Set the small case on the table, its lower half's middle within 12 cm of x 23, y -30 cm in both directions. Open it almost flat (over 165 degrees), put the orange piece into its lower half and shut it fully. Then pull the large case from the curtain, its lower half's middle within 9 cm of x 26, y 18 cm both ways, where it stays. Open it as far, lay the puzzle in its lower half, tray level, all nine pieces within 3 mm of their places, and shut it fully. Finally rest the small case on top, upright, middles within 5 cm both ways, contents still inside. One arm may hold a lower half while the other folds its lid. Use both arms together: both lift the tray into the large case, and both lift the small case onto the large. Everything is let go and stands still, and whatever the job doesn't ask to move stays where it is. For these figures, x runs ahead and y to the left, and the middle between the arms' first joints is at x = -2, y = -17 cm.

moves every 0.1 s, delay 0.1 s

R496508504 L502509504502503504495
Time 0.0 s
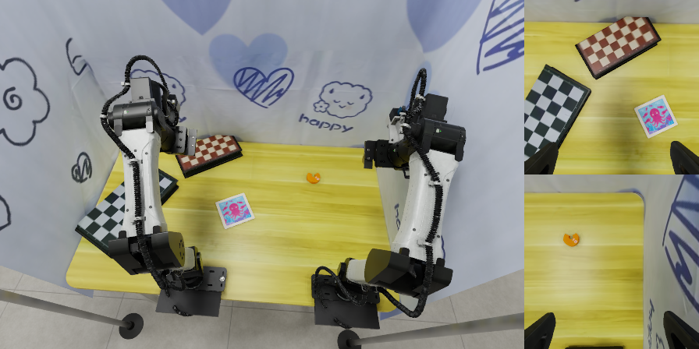C557 R584650358504589546600499493094 L446651368502589545600500495094

R491516509 L504519508504506509495
R483533517499500500500 L508533516508513518487
R478541524500500500500 L510537523514519526489
R476546530502502499494 L508538530519523531484
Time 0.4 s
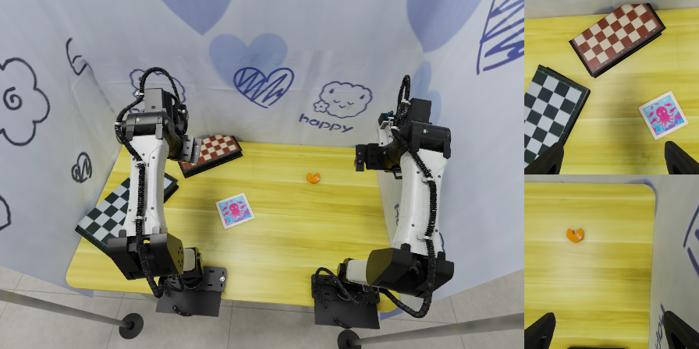C557 R579659360500591541600501497094 L448662369499590543599507487082

R477545535504503498494 L505534536523524534489
R477546539505504498494 L504530542525525536483
R478549542505504499500 L505526544526526536488
R478553543503504499500 L506525546526527536483
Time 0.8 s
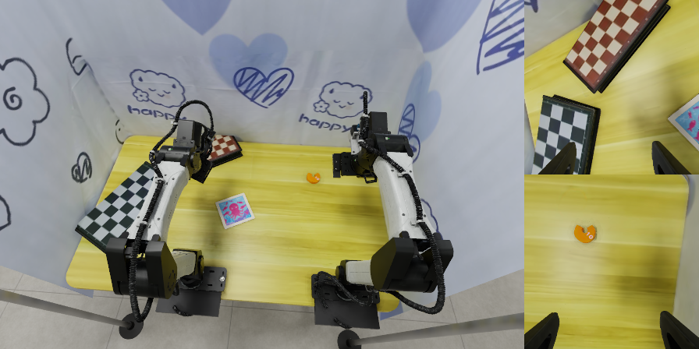C557 R569677367499593537600501500087 L452683374486584553585538463061

R478554543503504499500 L507523546527527536488
R478551542504504499495 L509523548527527535484
R479550541505504500495 L511525549527526534489
R483543536505503500500 L510520548525522529489
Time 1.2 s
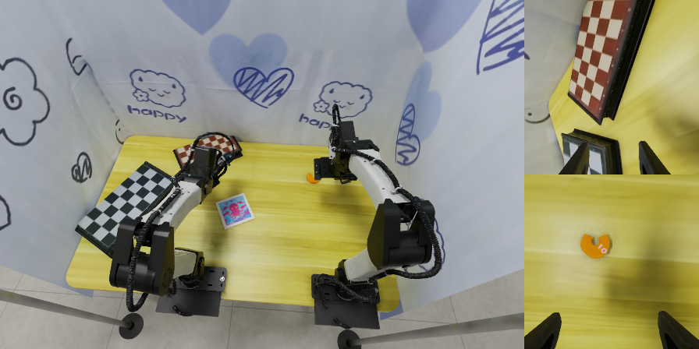C557 R560697376499594534600501501083 L454701382478570568553567448039

R487537533505503500500 L510511546525519524494
R493526526505503499500 L508494542524514516500
R496520520505503499500 L506486536522509510500
R499511512503503499500 L504478526518505505500
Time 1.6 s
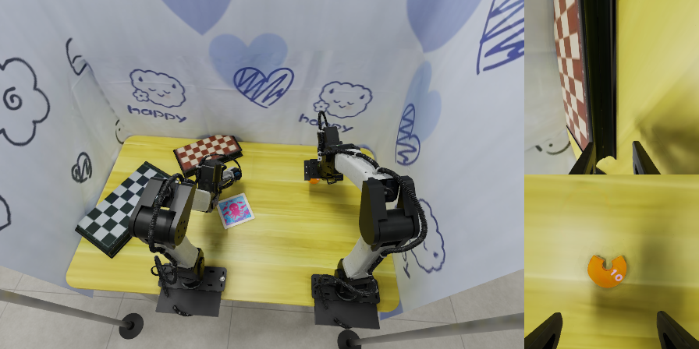C557 R555709384499593536600501500082 L455715390478558578525581447031

R500506507502502499500 L502479518514503502500
R501504503 L502483510509501501500
R501504502 L501490506506501501500
R501504500 L501494503504501501500
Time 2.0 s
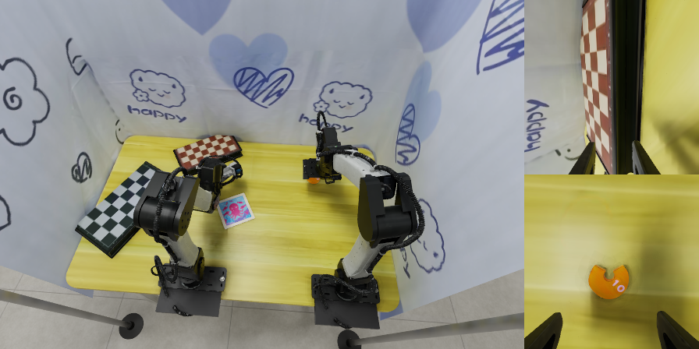C557 R555710386498592538600502500082 L456711395479549585521587455031

R501505500 L500495503503500501500
R501505499 L500497502
R501504499
R500502499
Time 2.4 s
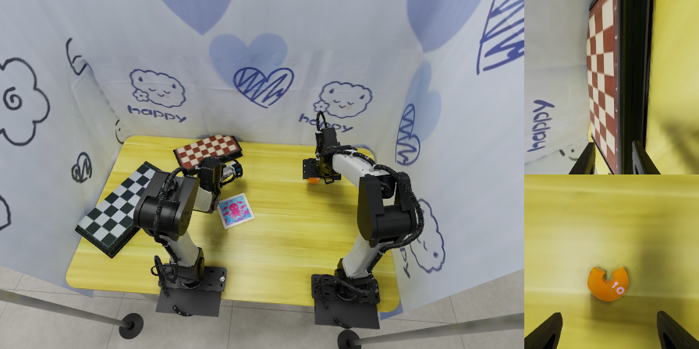C557 R555711387500592538600501499082 L456710396479546586520588457031

R500500500
R500500500
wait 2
R500511505 L500500510503502499500
R499522510 L501501520505503499500
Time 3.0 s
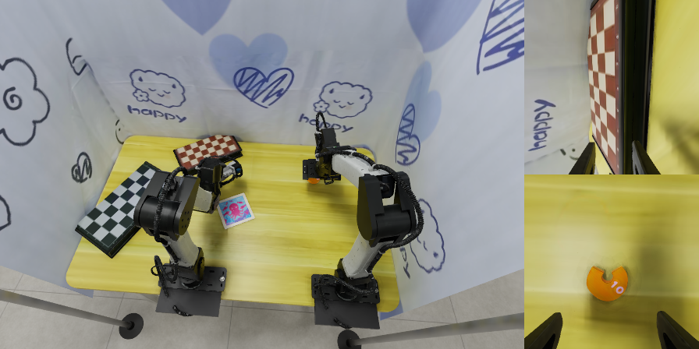C557 R555711387500592538600501498082 L456710396479546586520588458031

R499531514500498500495 L499505524504504499500
R500533516501498500495 L498502527504504498500
R500524516502498500500 L498496526504502498500
R500516516503498500500 L498496522502501498500
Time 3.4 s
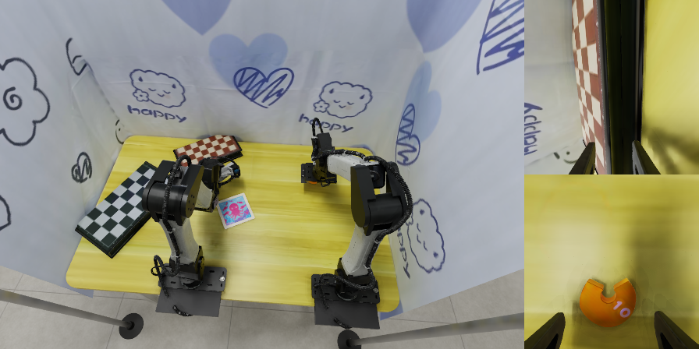C557 R555722389501594535600500498077 L453716399477547585519588456031

R500506512503498501500 L501495516502501498500
R501500509503498501500 L502495511501502498500
R501500505 L503496508501502498500
R500500503 L503496507501502498500
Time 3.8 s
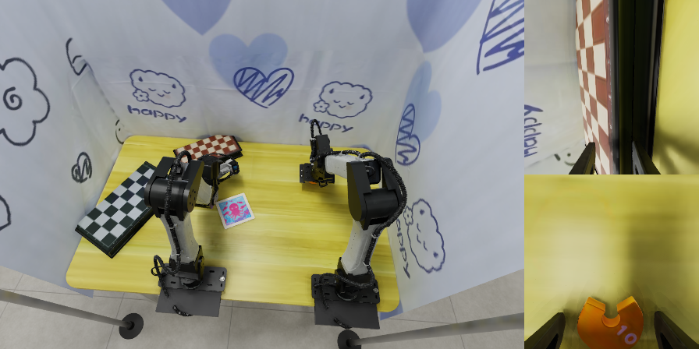C557 R554725392500593537600500498077 L452716402476546585519588457031

R500500502 L503496507501502498500
L503496507501502498500
L503497507501502498500
L503499504
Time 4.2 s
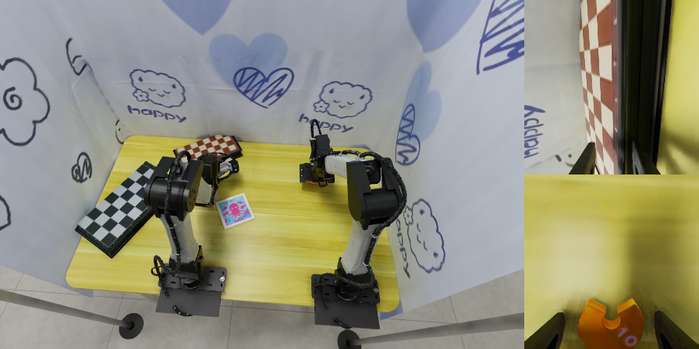C557 R554725392500593538600500500077 L452715403477546586520589458031

L502501501
hold
hold
hold
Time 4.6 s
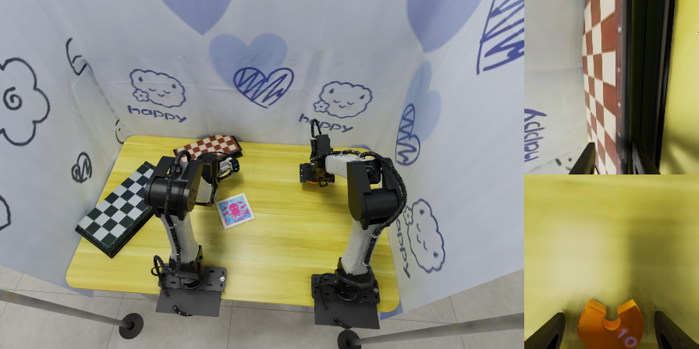C557 R554725392499593538600500501077 L453715404479545586520589458031

hold
hold
R500500501500500499495 L499501499499500500495
R500500501500500499495 L499501499499500500495
R500500500500500500490 L500500500499500500490
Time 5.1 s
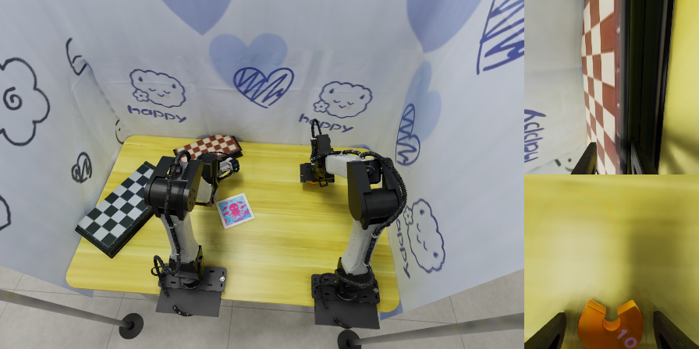C557 R554725393499593538600501501074 L453715404479546586520588458028

R500500500500500500490 L500499500500500500490
R499500500500500500490 L500498501501499500490
R500500499500500500490 L500496502502499500491
R500500499500500500490 L500496502502499500492
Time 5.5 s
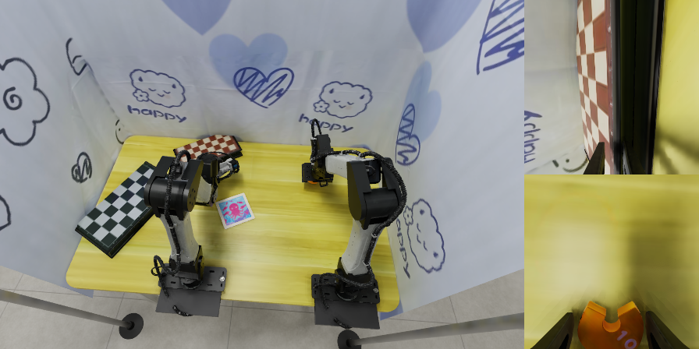C557 R554725393499592538600501501060 L453716404479547585520588456014

R499500499500500500490 L500496502502499500494
R500500499499500500490 L500496502502500500495
R500500498499500500490 L500496502502500500495
R500500498499500500495 L500497501501500500495
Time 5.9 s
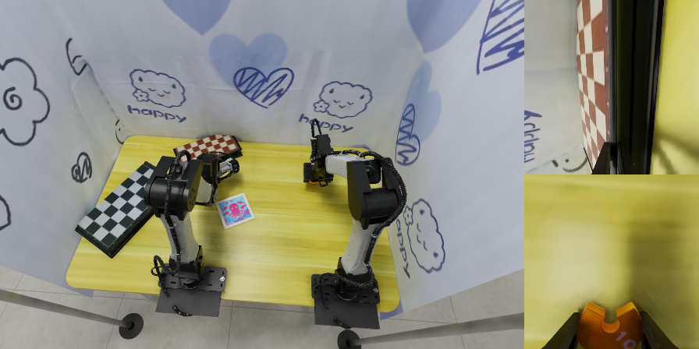C557 R554725393499592538600501501050 L453716404479547585520588456007

R500500499499500500495 L500497501501500500495
R501489497499500500495 L505492496498498501505
R502477496499500500505 L510487490494496502500
R507460489498496499500 L522479487490497501500
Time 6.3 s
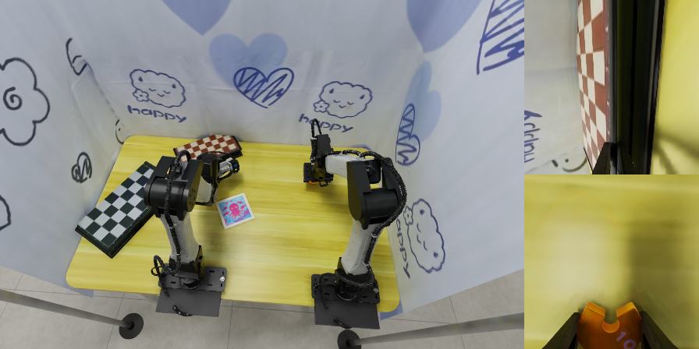C557 R554725393499593538600501501050 L453715404478548585521587456007

R512443482498491497500 L534474486488501500500
R518431475499487497500 L540478487481503495500
R521428470499483497500 L539486486474504490500
R523438461496481497500 L534489487470501489500
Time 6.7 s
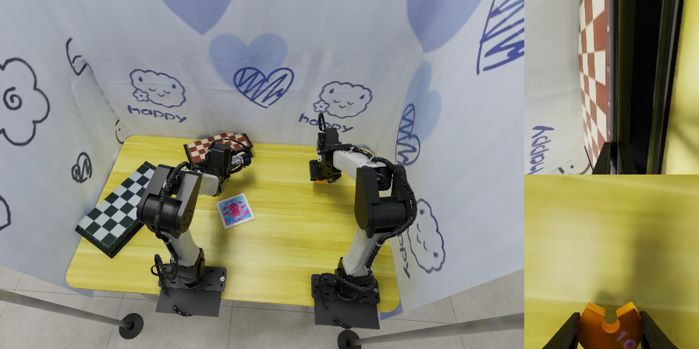C557 R559713388500594534600497507050 L465707404483557580521582446007

R524449453493480496500 L534491485469501489500
R522457451493480497500 L538492484469500490500
R519461452494480498500 L541496483468499491500
R513466462496483499500 L544502481467497491500
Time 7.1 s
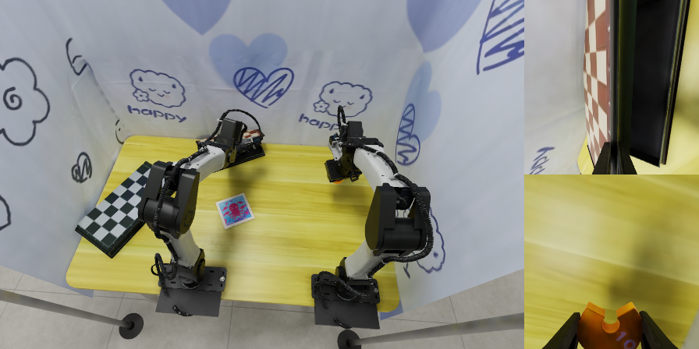C557 R569700376499596528597494522050 L476697408491573567529566431006

R507471471498485500500 L546503477466495491500
R500478482500489500500 L548502474467492492500
R497483489501492501500 L550500473468490492500
R496484494503495501500 L549502468469487492500
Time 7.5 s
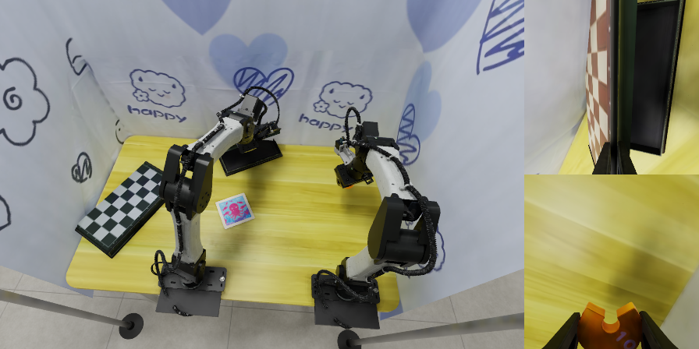C557 R574696369498597522594494533050 L492692411498587549538546420006

R496483497504497501500 L546503465471484492500
R497483498505498501500 L540505460472482492500
R497483499505499501500 L536505459473481492500
R497485500505499501500 L529505459474480491500
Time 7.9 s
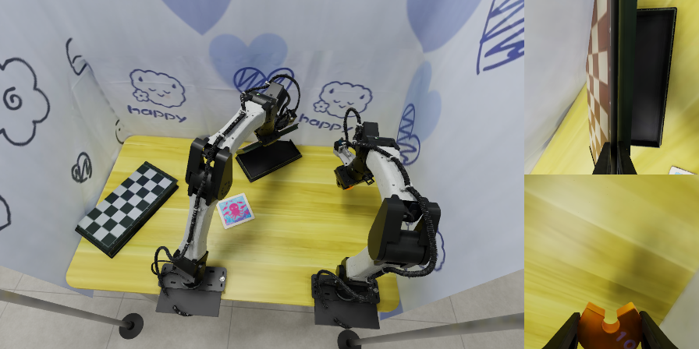C557 R573695368497597522593494536050 L510689410504594533552526419006

R498490500503500501500 L524505460475480490500
R499497500 L517504463476481487500
L514502467478482485500
L513501471480485482500
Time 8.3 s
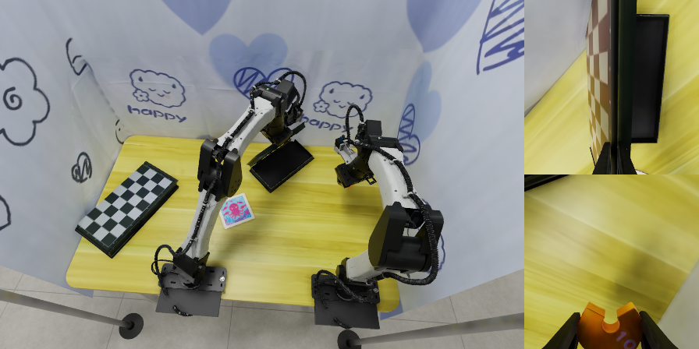C557 R573691368496597526593494537050 L518688405513597520568507427006

L513500475481487480500
L509502474481489479500
L503496474481490478500
L500495473481493476500
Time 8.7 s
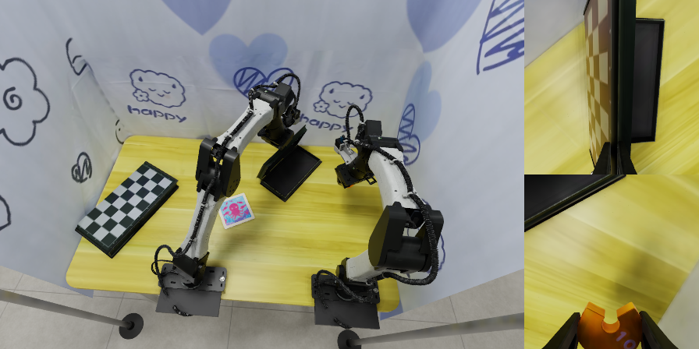C557 R573691368496597525593494537050 L522691401527596510576485437006

L501499471480496475500
L501503469480500475500
L500508468479502475500
L500515467477503475500
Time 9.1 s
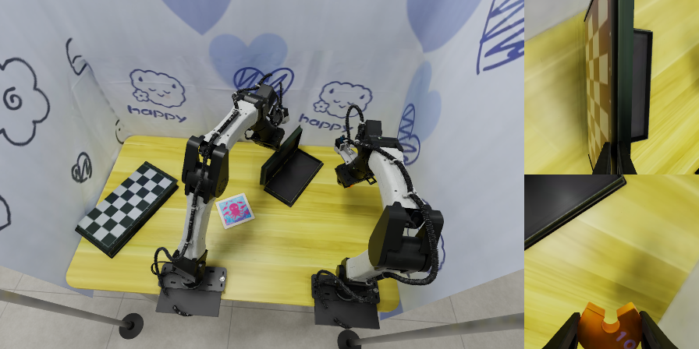C557 R573691368496597526593494537050 L519691399546589503575463445006

L499522465475504476500
R494505499500495501500 L499527463474506476500
R488508497499490502500 L498530462473507477500
R477517494500479505500 L499535459472508478500
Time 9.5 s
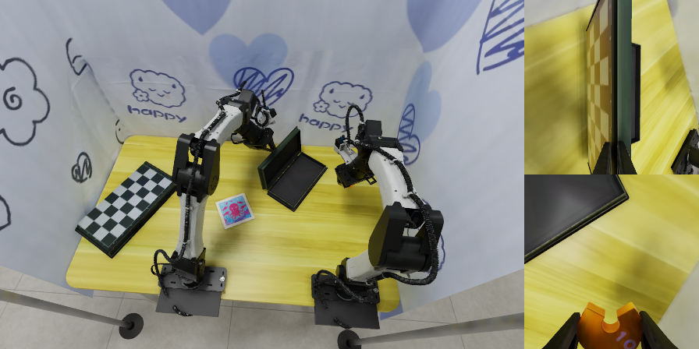C557 R572691368495597526593494538050 L516693399567574496563440451006

R467525491500470507500 L498539461472507478500
R463535489501464508500 L498545466474505480500
R461537492504461509500 L499547469476504482500
R468535496507464509500 L504549469481503488505
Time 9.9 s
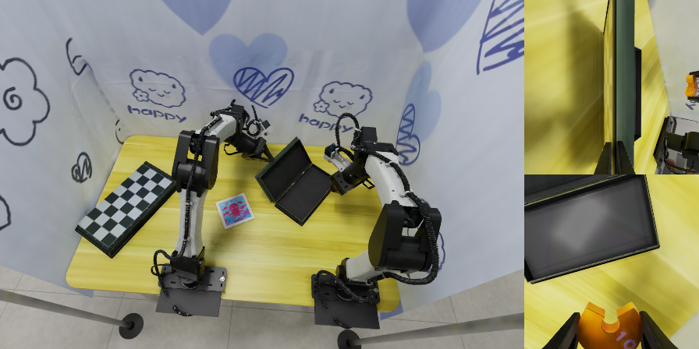C557 R566697364484596521581501559050 L515704394580558483548422460004

R475534499508468508500 L508548469485501494500
R482529501507474507500 L503542467487501500500
R487525502506480506500 L499539465488502504500
R490517501504486504500 L499533469489503505500
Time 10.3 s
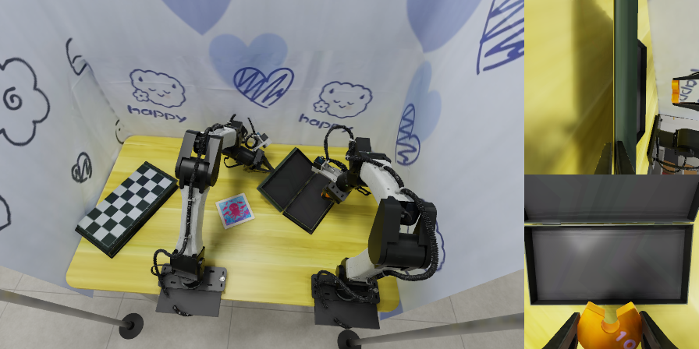C557 R560705363471594519561503579050 L516712389585547478540414468004

R493513499502491503500 L499529471490503506500
R495511497501495502500 L499525474491504506500
R495512496499497502500 L499525474491504506500
R496512495499498502500 L499524474491504506500
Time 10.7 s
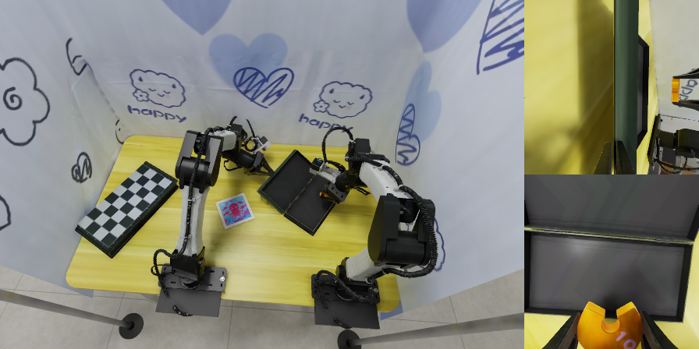C557 R559706365468592521555500584050 L516714388586547479539413469005

R496512494498498502500 L498524474491504506500
R496510494498498502500 L498522477492504506500
R498506498 L497517482493503505500
R499502499 L496510488495501505500
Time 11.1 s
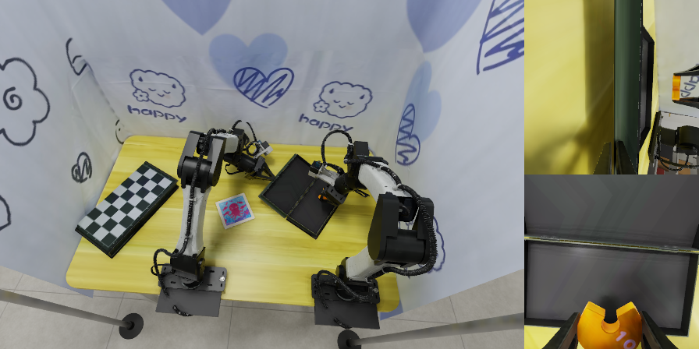C557 R558709363466592519553502585050 L517718385585546475539413471005

L495504492496500504500
L496502495497500504500
L496500498497499503500
L497499500498499502500
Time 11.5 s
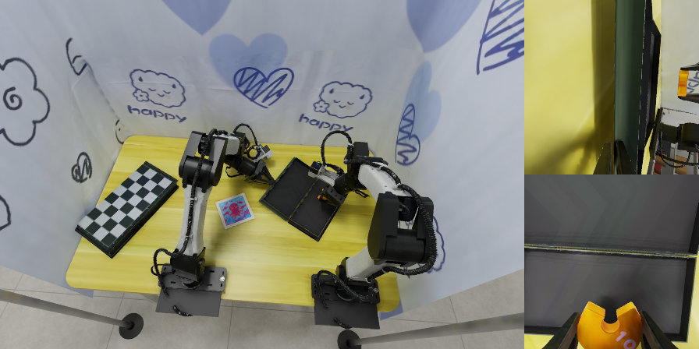C557 R558709363466592519553502585050 L517720382583548472541413473005

L498498501
L498498502
L499497502
L499497502
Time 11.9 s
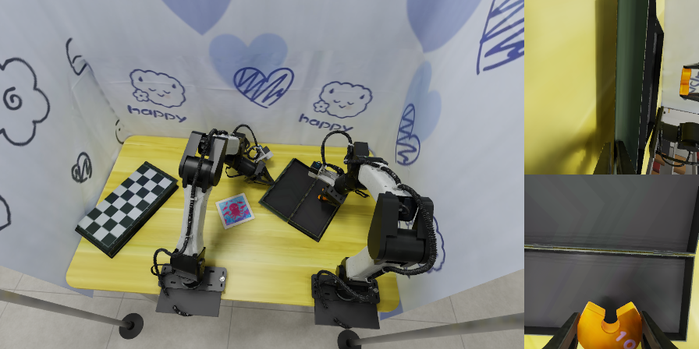C557 R558709363466592519553502585050 L517720381583548471542413474005

L500497503
L500497503
L500497503
L500497503
R499512498 L500496504
R498524496 L500496504
R497531495 L501496504
R497531500 L501496503
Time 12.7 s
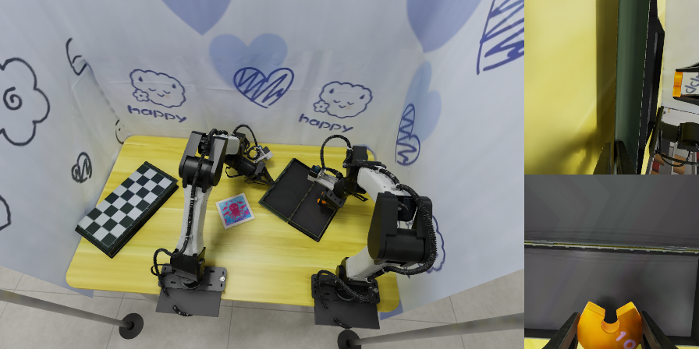C557 R558714360465592517553504585050 L517721381582549471542413474005

R498524506503500500500 L502496503
R499518510504500499500 L502496503
R500509510504501499520 L501496503
R499504509504500499520 L501496503
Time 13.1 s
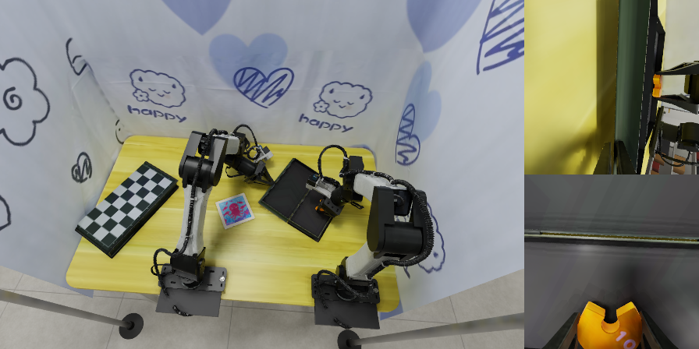C557 R557722359465592516553505585054 L517720381582549471543413474006

R500501507503501500512 L502496503
R499501505 L502497502
R499501503 L502497502
R498501502 L501498502
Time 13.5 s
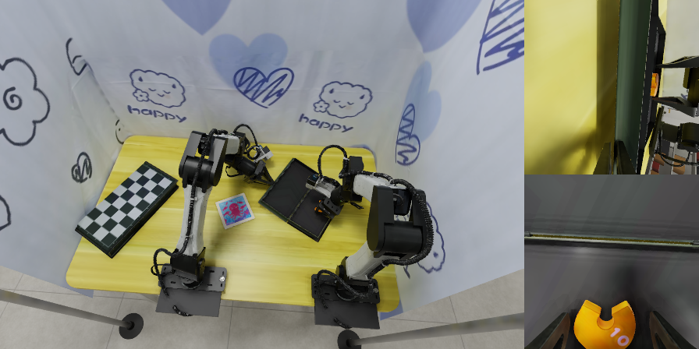C557 R558722360466592519553502585069 L516720382582549471543414474006

R499501502 L501498502
L501498502
R505488497 L501498502
R510476493 L502498502
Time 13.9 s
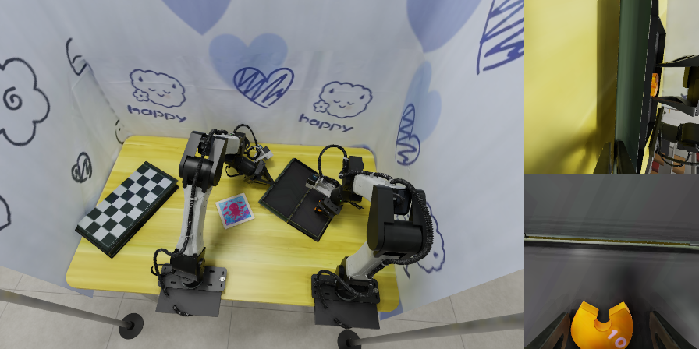C557 R558723361466592520553502585069 L516720382582550471543414474006

R519460488496513499500 L497487495497507502500
R527445485493526499500 L493476488493514505500
R536442481491537498500 L495465493496517507500
R543450473488544498500 L499461492498518507500
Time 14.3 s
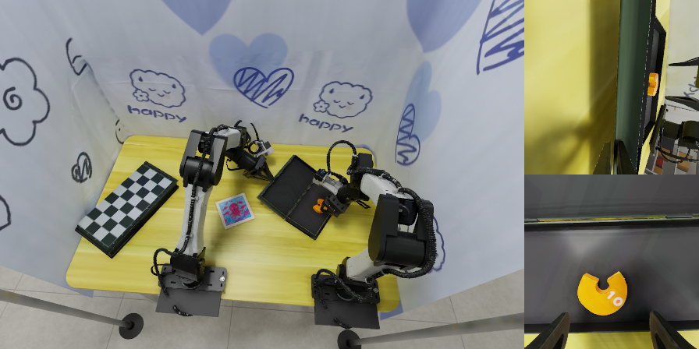C557 R563713359467592522565505576069 L516716385577555468547417470005

R544467466485544498500 L501465492503515511500
R541476466486540498500 L505469492507512514500
R532483473489531498500 L506476488509512515500
R526485479493523497500 L506476488512512516500
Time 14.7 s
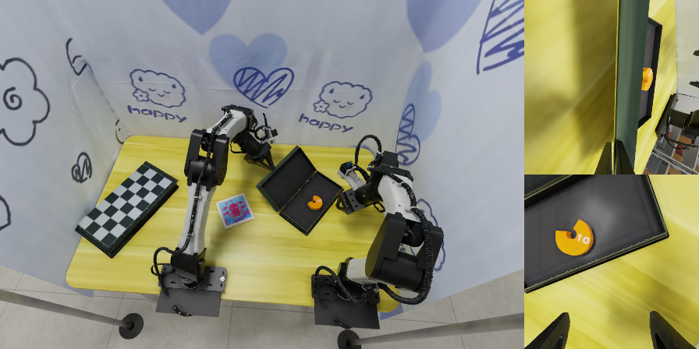C557 R575705353477594524590512541069 L516706388565568465553427457004

R517486487496514496500 L506474489515514516500
R511486492498507496500 L507473492518515515500
R508487495499504495500 L508473495521516513500
R507487497500502495500 L508473497523517512500
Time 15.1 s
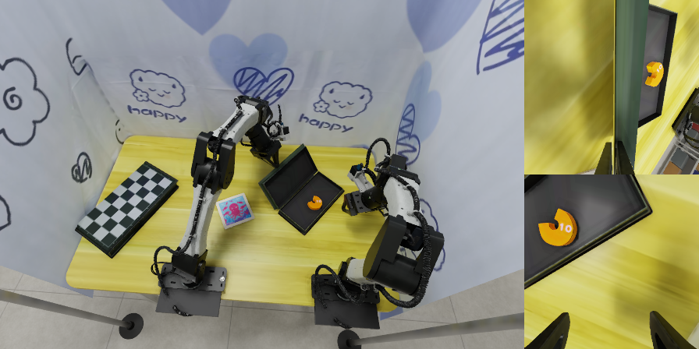C557 R579705350479595522595515528069 L519701388547582468559444442004

R508486497500502495500 L511473501527518510500
R507486498501501495500 L514474506530519508500
R506488498501501496500 L514476506530519507500
R504493498 L515478507530520506500
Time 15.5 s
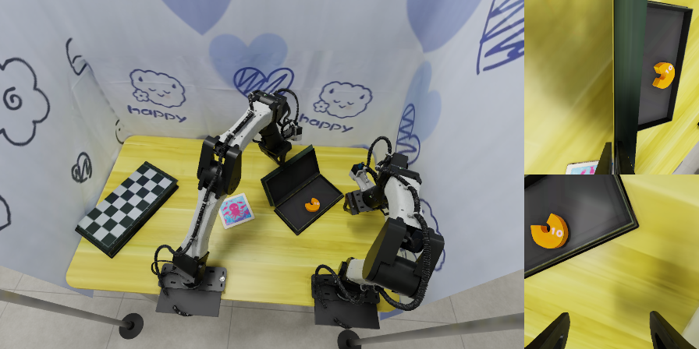C557 R580702350482596522596512527069 L523696386530593479558465426004

R502498498 L516479508531520505500
R501501499 L517479508531521505500
L517480506531521504500
L518481506531520503500
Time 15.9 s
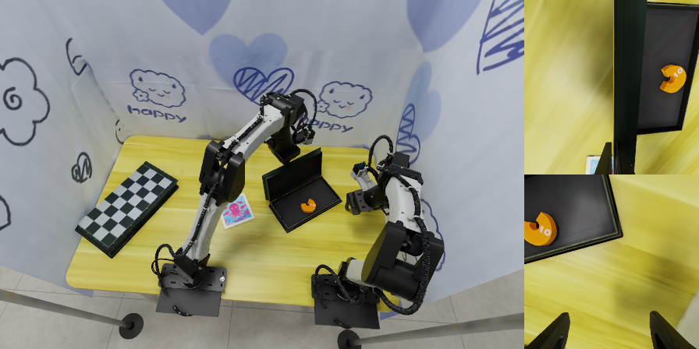C557 R580701349484596522596510526069 L526692384517598497548489413004

L518482504532520502500
L518481504532519502500
L518482504533519501500
L518483505533518500500
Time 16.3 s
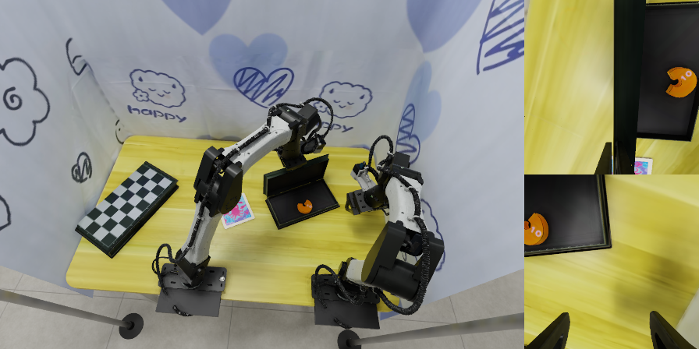C557 R580701349484596522596510526069 L529690381510598517534513407004

L517484504533517499500
L517485504534516499500
L516486504534515498500
L515487503535514498500
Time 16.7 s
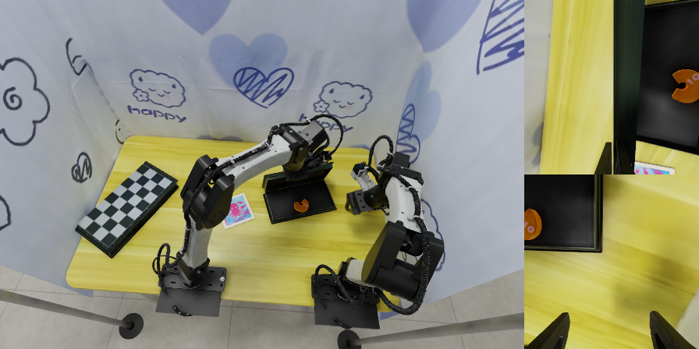C557 R580701349484596522596510526069 L531690377509591540520537409004

L514488503535512497500
L513490502535510497500
L512491502535508496500
L511492501535507496500
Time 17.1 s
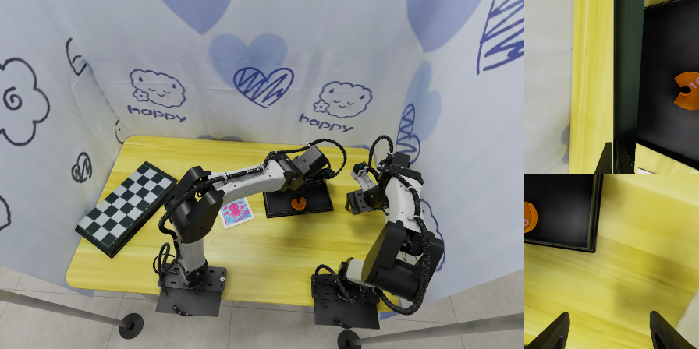C557 R580701349484596522596510526069 L531692373512578562510561421004

L510497501534506496500
L509501500534505496500
L507506498531504495500
L505508495530503494500
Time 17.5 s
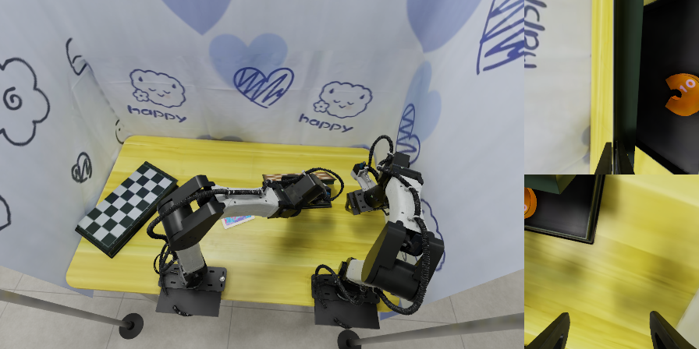C557 R580701349484596522596510526069 L531697369515558580503580441004

L505523495520504494500
L505539495511505495500
L502539497503505498500
L499539497499505502500
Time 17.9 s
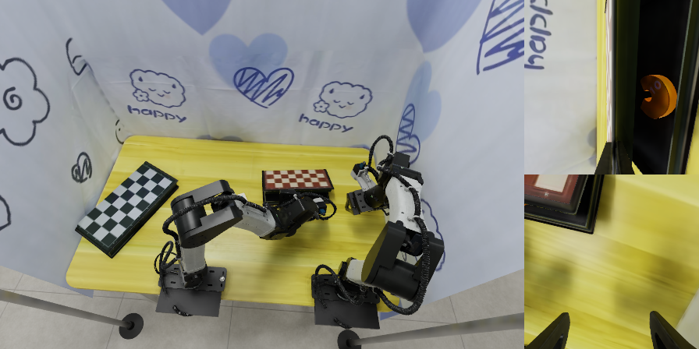C557 R580701349484596522596510526069 L531707367517544588502589455004

L500525497498505502500
L500518497498505502500
L499515496498504502500
L498514496498504502500
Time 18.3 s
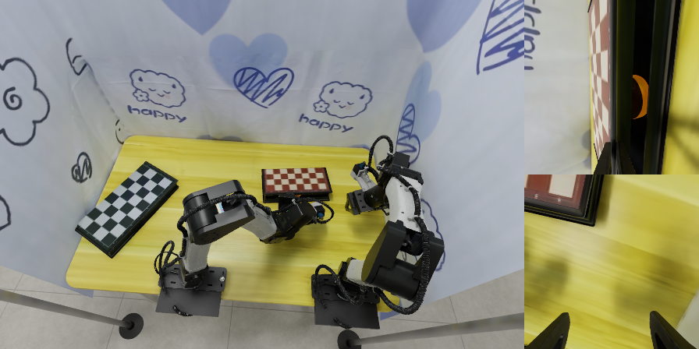C557 R580701349484596522596511526069 L531711367517543589502590456005

L499514496498504502500
L499514496497505502500
L498512496498504502500
L499511497497504502500
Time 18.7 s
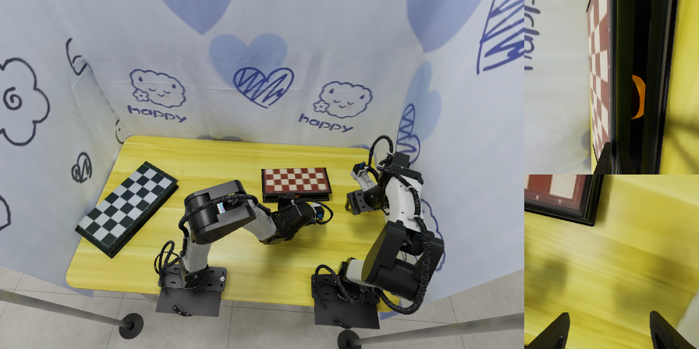C557 R580701349484596522596511526069 L531712367518543589502590456005

L499509497497503502500
L500507498498502502500
L500505499498502502500
L500504499
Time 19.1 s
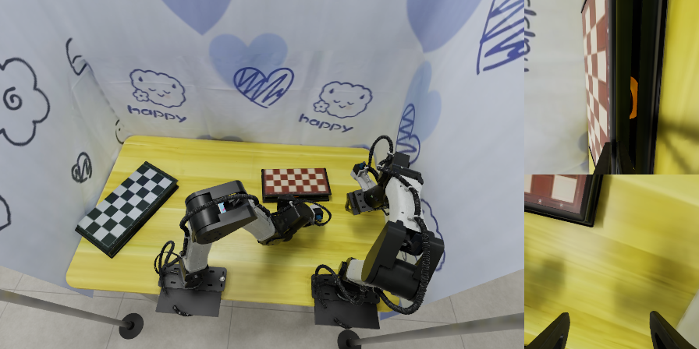C557 R580701349484596522596511526069 L530714366519544588501589455005

L500503499
hold
hold
hold
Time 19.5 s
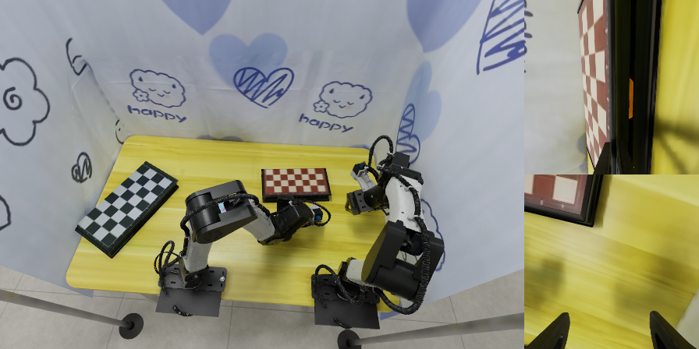C557 R580701349484596522596511526069 L530714366520545587500589454005

L500501500500500501515
L500500500500500501515
L500496500502499500513
L500491500503498498500
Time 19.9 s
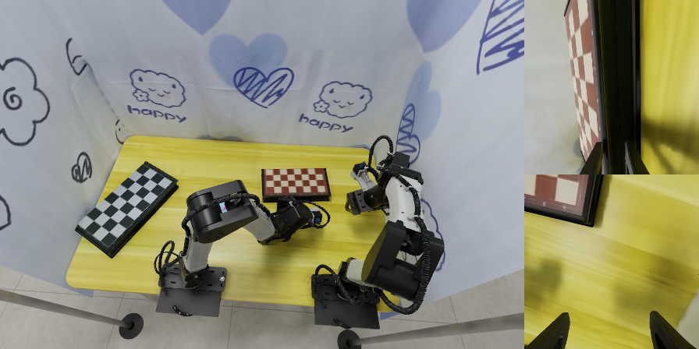C557 R580701349483596522596511526069 L531717365521548585496587451020

L499486492503497498500
L498479485503497498500
L476473483503491498500
L456466483502486498500
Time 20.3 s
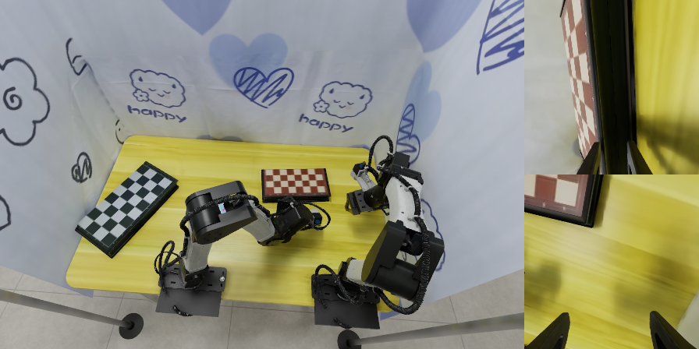C557 R580701349483596522596511526069 L530717363520550584494586450023

R488501503 L434463492503477496500
R477502506 L423464500504472496500
R455504511501499499500 L415471504504468497500
R439506514502499499500 L409477505504466499500
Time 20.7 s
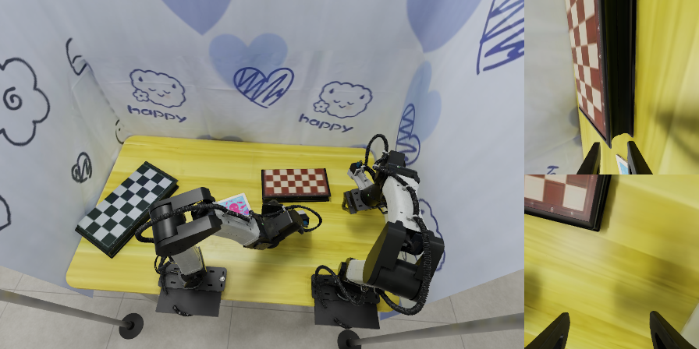C557 R576701350482596521595512528069 L513711357508555583500584445023

R431508515503502498507 L406478507505464500500
R432507518505505497507 L406479506505465501500
R434506522506508496507 L407479506506465501505
R435509524506509496500 L408479505506466502505
